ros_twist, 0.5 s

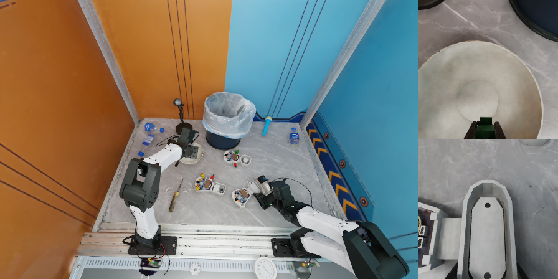R 236 -184 15, 60 35 -72, 52 -85 1, 42. L 436 174 81, 52 -11 -85, -20 -98 0, 15. Camera -119 75 865, 64 0 -77, 1 -100 1

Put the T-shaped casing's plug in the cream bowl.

right_twist: {linear: {x: 0.000, y: 0.000, z: 0.000}, angular: {x: 0.00, y: 0.00, z: 0.00}}
right_gripper: {position: 0.000}
left_twist: {linear: {x: 0.000, y: 0.000, z: 0.000}, angular: {x: -0.01, y: -0.01, z: 0.00}}
left_gripper: {position: 0.000}
